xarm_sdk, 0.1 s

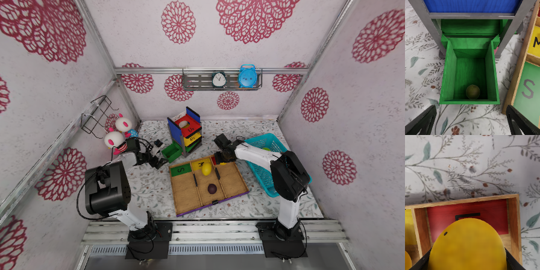R 366 -69 48, 32 5 -95, 19 -98 1, 68. L 377 307 73, 49 -53 -69, -73 -68 0, 91. Camera -61 61 800, 64 0 -77, -1 -100 0
right.set_servo_cartesian([366.2, -68.8, 48.0, 179.2, -18.9, 10.9])
right.set_gripper_position(625)
left.set_servo_cartesian([376.8, 306.6, 72.7, -179.8, -46.7, -47.4])
left.set_gripper_position(840)

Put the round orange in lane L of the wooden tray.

right.set_servo_cartesian([367.0, -67.8, 51.0, 179.5, -19.3, 11.0])
right.set_gripper_position(610)
left.set_servo_cartesian([376.9, 306.5, 72.8, -179.7, -46.7, -47.5])
left.set_gripper_position(850)
